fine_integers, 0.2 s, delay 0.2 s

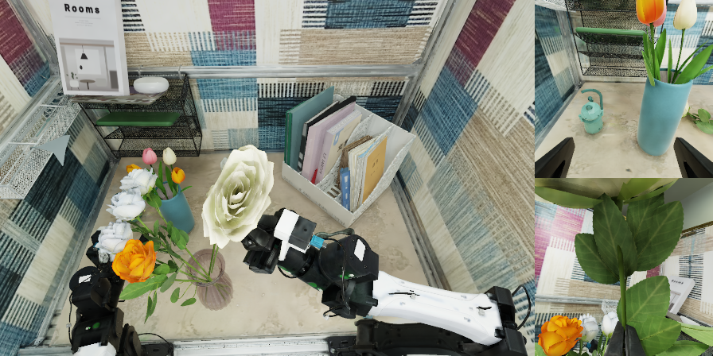R 122 11 516, 32 79 52, 88 -46 15, 5. L 265 324 197, 100 1 -10, 1 -100 1, 92. Camera -109 -34 886, 63 -3 -78, -4 -100 0
12155,1092,51589,-9537,-7682,-19135,455,26538,32425,19663,-23227,-204,-21089,9240

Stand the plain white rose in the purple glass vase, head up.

10570,3483,47726,-9814,-8178,-19419,6,26540,32419,19676,-23219,-175,-21088,9240
